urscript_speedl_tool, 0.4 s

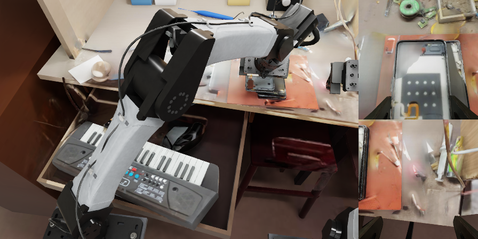R 371 470 413, 7 86 51, 99 0 -14, 91. L 187 506 528, 8 79 61, 99 2 -16, 73. Camera 560, -6 81 58, 100 8 0

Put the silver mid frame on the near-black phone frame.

speedl(in_tool([0.000, 0.000, 0.000, 0.00, 0.00, 0.00]), a=5) # right
rq_move(1) # right
speedl(in_tool([-0.001, 0.001, 0.001, 0.01, 0.00, -0.01]), a=5) # left
rq_move(82) # left
